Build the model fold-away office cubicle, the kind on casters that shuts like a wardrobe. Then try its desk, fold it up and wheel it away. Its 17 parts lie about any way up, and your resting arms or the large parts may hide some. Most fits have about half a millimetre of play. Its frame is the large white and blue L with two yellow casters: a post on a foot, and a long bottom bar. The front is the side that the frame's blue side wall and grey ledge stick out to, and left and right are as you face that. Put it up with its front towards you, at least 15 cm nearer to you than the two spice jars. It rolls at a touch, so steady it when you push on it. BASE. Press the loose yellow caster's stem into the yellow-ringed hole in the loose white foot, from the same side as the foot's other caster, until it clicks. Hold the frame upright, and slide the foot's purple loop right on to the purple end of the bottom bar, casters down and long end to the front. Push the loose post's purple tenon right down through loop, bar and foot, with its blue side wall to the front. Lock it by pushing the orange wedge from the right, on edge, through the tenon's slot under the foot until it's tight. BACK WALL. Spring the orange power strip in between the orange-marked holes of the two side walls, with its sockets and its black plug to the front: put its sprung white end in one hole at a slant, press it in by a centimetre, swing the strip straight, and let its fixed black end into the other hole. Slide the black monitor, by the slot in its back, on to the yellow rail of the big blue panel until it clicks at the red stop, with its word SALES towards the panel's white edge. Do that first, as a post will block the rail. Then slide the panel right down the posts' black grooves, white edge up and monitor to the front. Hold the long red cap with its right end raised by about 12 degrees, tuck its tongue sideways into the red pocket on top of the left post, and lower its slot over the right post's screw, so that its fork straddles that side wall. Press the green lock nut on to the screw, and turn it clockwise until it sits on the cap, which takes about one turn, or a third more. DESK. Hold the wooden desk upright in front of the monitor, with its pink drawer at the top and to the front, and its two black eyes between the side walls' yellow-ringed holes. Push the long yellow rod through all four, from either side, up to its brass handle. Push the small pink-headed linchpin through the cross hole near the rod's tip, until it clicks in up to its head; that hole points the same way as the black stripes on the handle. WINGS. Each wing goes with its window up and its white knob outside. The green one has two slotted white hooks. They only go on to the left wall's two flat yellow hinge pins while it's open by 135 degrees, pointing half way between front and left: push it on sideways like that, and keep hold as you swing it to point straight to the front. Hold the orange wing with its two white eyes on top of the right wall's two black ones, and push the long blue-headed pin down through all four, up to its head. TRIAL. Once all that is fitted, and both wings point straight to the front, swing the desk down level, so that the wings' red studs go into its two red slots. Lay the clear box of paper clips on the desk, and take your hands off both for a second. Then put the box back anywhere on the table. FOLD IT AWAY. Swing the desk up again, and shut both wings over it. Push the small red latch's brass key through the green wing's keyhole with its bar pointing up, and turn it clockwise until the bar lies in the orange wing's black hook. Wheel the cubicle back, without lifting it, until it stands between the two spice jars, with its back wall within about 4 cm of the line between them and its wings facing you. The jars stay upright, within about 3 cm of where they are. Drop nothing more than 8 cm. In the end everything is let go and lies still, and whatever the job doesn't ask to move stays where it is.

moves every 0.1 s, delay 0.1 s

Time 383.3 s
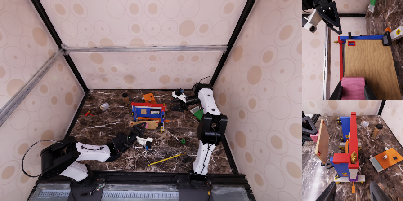C551 R527665374413549506507500600052 L487676345562506578495600496030

L506495515504500495490
L508494515504500496490
L507493511503500496490
L505495510503500497490
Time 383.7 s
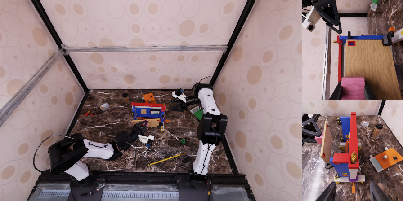C551 R527665374413549506507500600052 L489676349562503578498600498030

L502498510502500498490
L502498511
L502499512
L502499510
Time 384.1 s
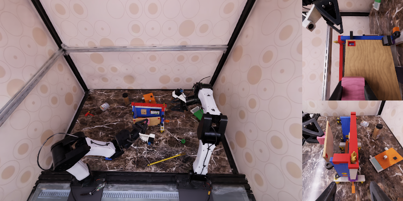C551 R527665374413549506507499600052 L490675352562502579499600498030

L501501507
L500501505
L501501503
L500500504
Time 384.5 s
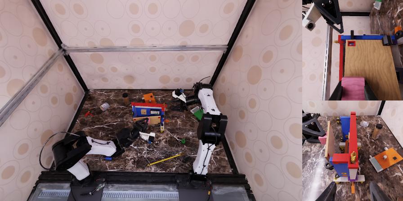C551 R527665374413549506507499600052 L490675353562502579499600498030

L500500504
L500501503
L500500502
L500498501
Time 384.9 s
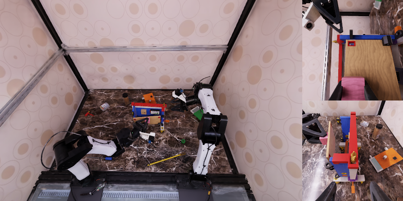C551 R527666374413549506507499600052 L490676353562502579499600498030

L500497501
L500498501
hold
hold
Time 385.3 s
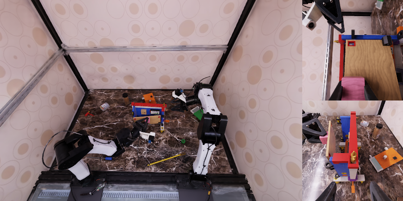C551 R527666374413549506507499600052 L490675354562500578500600500030

hold
R493505501500499501486
R487508501500499501486
R486508501500499501492
